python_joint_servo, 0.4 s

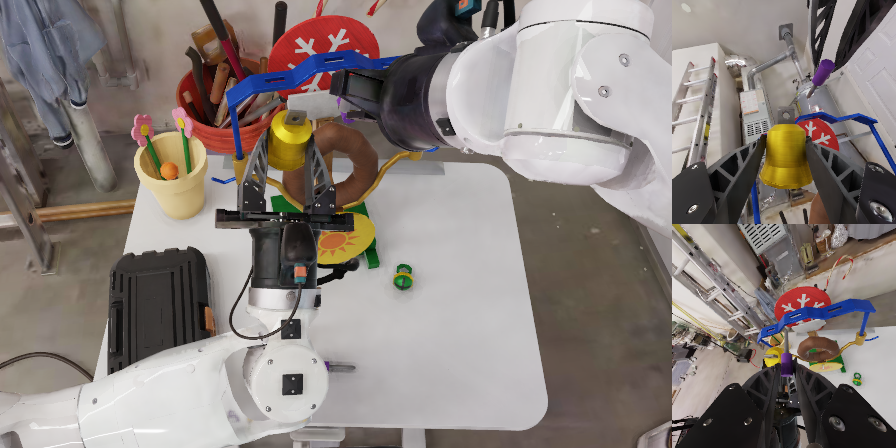R joints 23 -31 10 -119 172 22 -63, 438 -47 429, 58 48 -66, 19 -86 -47, 13. L joints 53 -61 -14 -113 -8 10 75, 460 17 357, 86 -2 50, 11 -97 -23, 45. Camera 7 -15 868, 56 -3 -83, -1 -100 3
right.servo_j([0.398, -0.541, 0.180, -2.082, 3.000, 0.385, -1.092])
right.gripper.move(0.013)
left.servo_j([0.919, -1.070, -0.245, -1.977, -0.146, 0.178, 1.303])
left.gripper.move(0.045)

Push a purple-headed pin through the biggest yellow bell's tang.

right.servo_j([0.386, -0.541, 0.193, -2.082, 2.999, 0.385, -1.098])
right.gripper.move(0.000)
left.servo_j([1.011, -1.208, -0.326, -1.871, -0.170, 0.119, 1.367])
left.gripper.move(0.000)
